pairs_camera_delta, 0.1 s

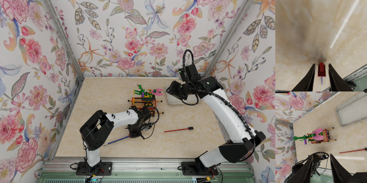R 184 5 728, -34 12 93, 86 44 26, 40. L -29 287 865, -11 66 74, 31 73 -60, 33. Camera 876, 1 -64 -77

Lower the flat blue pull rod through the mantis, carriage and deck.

R: position x=+0 y=+0 z=+0 rotation rx=-0.1 ry=+0.0 rz=+0.1 grip=+1 | L: position x=-4 y=+6 z=+4 rotation rx=-0.4 ry=-0.7 rz=-0.1 grip=+1
